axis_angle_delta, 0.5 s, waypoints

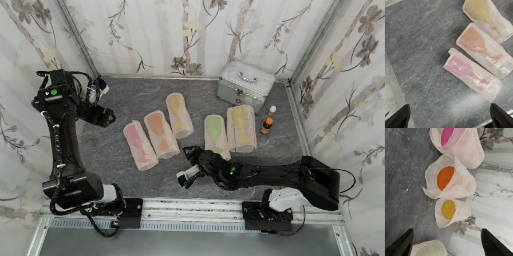R 186 18 129, 59 62 -51, 31 42 86, 76. L 269 341 290, 44 -21 -87, -41 -91 1, 94. Camera -190 9 951, 53 0 -85, 2 -100 1

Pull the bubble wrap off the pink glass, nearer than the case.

right position: -3.1 15.8 -5.4; rotation: 0.51 -0.64 -0.58 15.4; gripper: 7.7
left position: -0.6 -1.1 -1.9; rotation: 0.88 -0.47 0.13 11.6
